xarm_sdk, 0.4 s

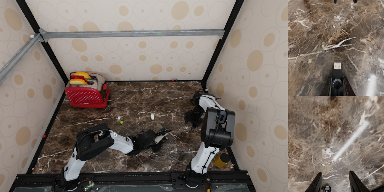R 291 -351 59, -8 12 -99, -84 -54 1, 46. L 222 -178 13, 39 -74 -55, -89 -46 -1, 17. Camera -147 -57 867, 65 -1 -76, -2 -100 0
right.set_servo_cartesian([290.9, -351.1, 58.9, 179.6, 8.3, -57.3])
right.set_gripper_position(418)
left.set_servo_cartesian([221.7, -178.4, 12.8, -179.1, -56.7, -63.4])
left.set_gripper_position(157)

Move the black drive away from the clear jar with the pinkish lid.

right.set_servo_cartesian([290.9, -351.1, 58.9, 179.6, 8.4, -57.3])
right.set_gripper_position(414)
left.set_servo_cartesian([226.1, -173.8, 13.1, -179.8, -57.2, -60.8])
left.set_gripper_position(94)
